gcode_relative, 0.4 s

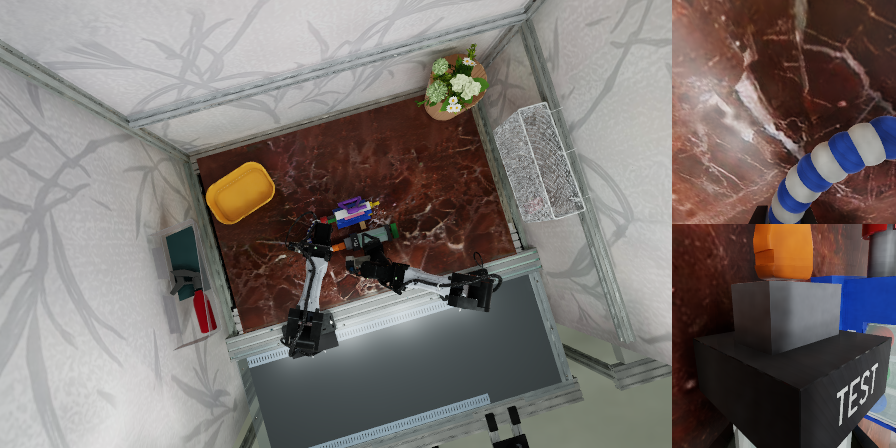R 259 12 43, 72 20 -66, 68 -1 73, 54. L 270 185 39, 3 2 -100, 90 -44 1, 15. Camera 285 116 1378, 5 -1 -100, -27 -96 0

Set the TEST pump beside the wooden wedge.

T1 G91 G1 X-0.2 Y4.0 Z-0.5 A-0.1 B0.1 C0.1 S40.8
T2 G91 G1 X0.0 Y0.0 Z0.0 A0.0 B0.0 C0.0 S0.0
